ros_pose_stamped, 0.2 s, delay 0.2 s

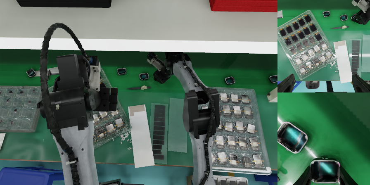R 537 -15 14, 27 30 -91, 73 -68 -1, 45. L 281 200 309, 48 0 -88, -1 -100 0, 93. Camera 41 58 836, 44 3 -90, 3 -100 -2
right_pose: {position: {x: 0.5370, y: -0.0145, z: 0.0139}, orientation: {x: -0.898, y: -0.388, z: -0.189, w: 0.086}}
right_gripper: {position: 0.0451}
left_pose: {position: {x: 0.2805, y: 0.2003, z: 0.3087}, orientation: {x: -0.969, y: 0.004, z: -0.247, w: 0.001}}
left_gripper: {position: 0.0932}

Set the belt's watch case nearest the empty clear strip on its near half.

right_pose: {position: {x: 0.5189, y: -0.0199, z: 0.0598}, orientation: {x: -0.894, y: -0.400, z: -0.180, w: 0.090}}
right_gripper: {position: 0.0397}
